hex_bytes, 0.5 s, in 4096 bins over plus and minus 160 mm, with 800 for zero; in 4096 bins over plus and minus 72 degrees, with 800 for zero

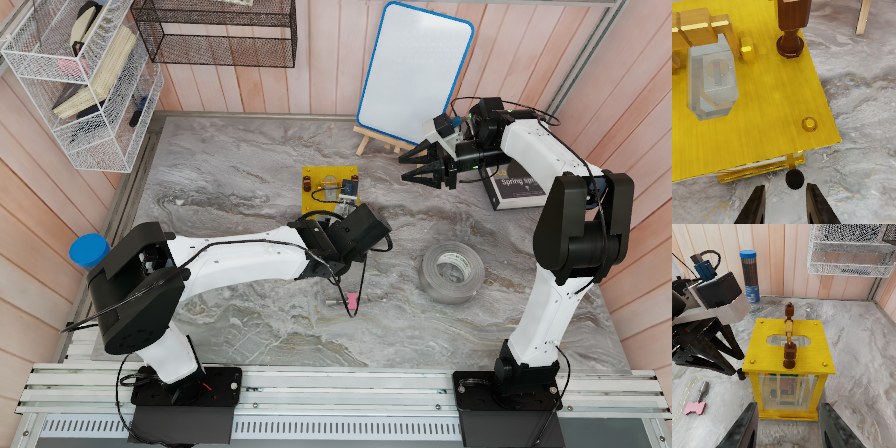R 152 606 521, -97 25 -4, -5 -3 100, 37. L 34 700 433, 13 69 72, 98 0 -18, 26. Camera 839, 2 84 54, 100 -2 0

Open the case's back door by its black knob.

8008008008008008009947FF8028B47F68087FEB43
